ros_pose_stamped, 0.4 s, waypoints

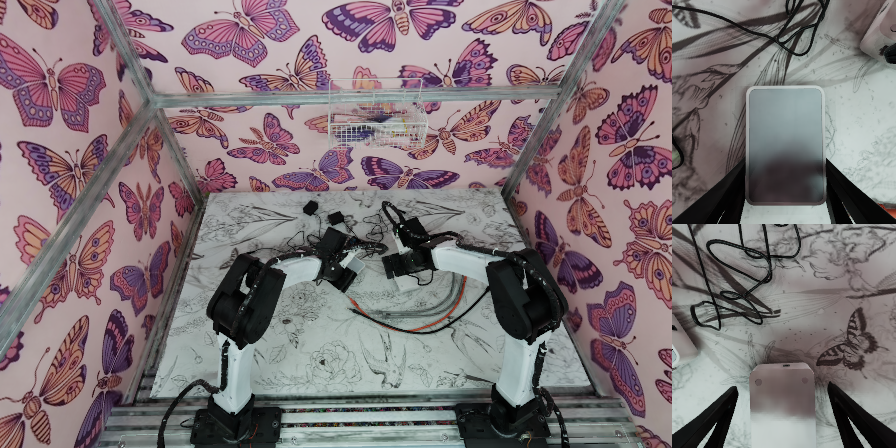R 411 -132 32, 42 10 -90, 25 -97 1, 92. L 390 50 18, 35 -33 -88, -68 -73 0, 67. Camera -116 68 886, 63 0 -77, -2 -100 -1
right_pose: {position: {x: 0.4113, y: -0.1320, z: 0.0324}, orientation: {x: -0.967, y: -0.123, z: -0.221, w: 0.023}}
right_gripper: {position: 0.0921}
left_pose: {position: {x: 0.3901, y: 0.0497, z: 0.0185}, orientation: {x: 0.902, y: -0.354, z: 0.230, w: 0.091}}
left_gripper: {position: 0.0666}

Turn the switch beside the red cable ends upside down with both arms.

right_pose: {position: {x: 0.4200, y: -0.0765, z: 0.1589}, orientation: {x: -0.917, y: 0.035, z: -0.299, w: 0.262}}
right_gripper: {position: 0.0926}
left_pose: {position: {x: 0.3818, y: 0.0542, z: 0.0556}, orientation: {x: 0.903, y: -0.352, z: 0.230, w: 0.091}}
left_gripper: {position: 0.0257}
